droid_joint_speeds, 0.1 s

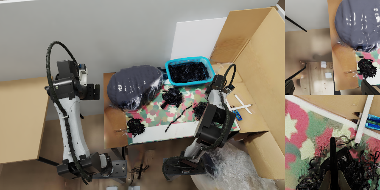R joints -27 97 63 -32 19 29, 317 -424 71, 19 -46 -87, -88 -48 6, 12. L joints 12 77 99 -84 6 11, 279 243 298, 47 0 -88, -1 -100 -1, 93. Camera -124 -1 941, 51 0 -86, -4 -100 -2

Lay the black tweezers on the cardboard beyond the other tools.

[-0.10, 0.24, 0.21, 0.10, -0.09, -0.18, 0.93, 0.00, 0.00, 0.00, 0.00, 0.00, 0.00, 0.00]
